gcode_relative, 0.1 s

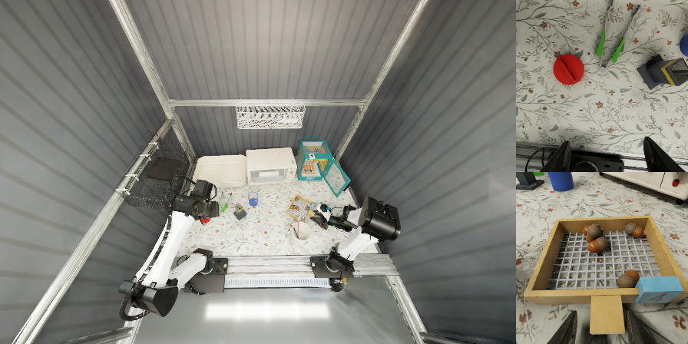R 251 -278 21, 50 75 -43, 83 -56 -2, 45. L 197 282 205, 33 5 -94, 16 -99 1, 60. Camera -115 49 882, 63 0 -77, -1 -100 -1

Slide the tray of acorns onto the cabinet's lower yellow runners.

T1 G91 G1 X0.1 Y-0.2 Z0.4 A0.0 B0.0 C0.0 S44.3
T2 G91 G1 X0.0 Y0.0 Z0.0 A0.0 B0.0 C0.0 S59.7
